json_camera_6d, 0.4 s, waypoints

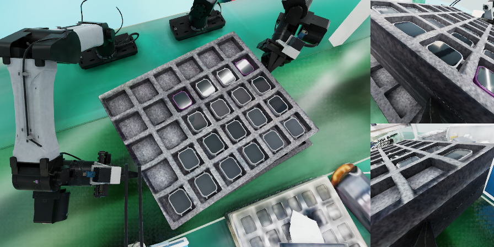R -119 124 578, 95 9 30, -4 98 -18, 0. L 232 -139 702, -43 90 -1, -89 -43 -16, 0. Camera 690, 4 -38 -92
{"right": {"position": [-0.119, 0.124, 0.578], "rotation": [0.310, -0.162, -0.937, -0.038, 0.983, -0.182], "gripper": 0.000}, "left": {"position": [0.232, -0.139, 0.702], "rotation": [0.154, 0.058, -0.986, -0.890, -0.425, -0.164], "gripper": 0.000}}

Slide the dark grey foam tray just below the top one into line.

{"right": {"position": [-0.137, 0.133, 0.576], "rotation": [0.306, -0.156, -0.939, -0.078, 0.979, -0.188], "gripper": 0.000}, "left": {"position": [0.248, -0.148, 0.707], "rotation": [0.179, 0.049, -0.983, -0.908, -0.376, -0.185], "gripper": 0.000}}
